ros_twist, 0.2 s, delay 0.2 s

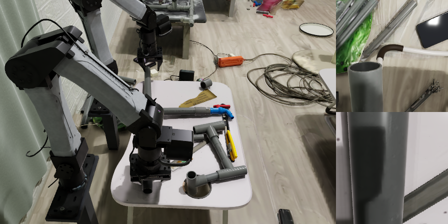R 209 -180 18, -4 17 -99, 99 12 -2, 57. L 164 386 37, 2 17 -99, 100 8 4, 55. Camera 275 -654 653, -3 77 -64, 100 4 0

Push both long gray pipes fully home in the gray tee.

right_twist: {linear: {x: -0.002, y: 0.001, z: 0.000}, angular: {x: 0.02, y: 0.01, z: 0.02}}
right_gripper: {position: 0.058}
left_twist: {linear: {x: -0.024, y: 0.008, z: 0.042}, angular: {x: 0.02, y: -0.02, z: 0.03}}
left_gripper: {position: 0.074}
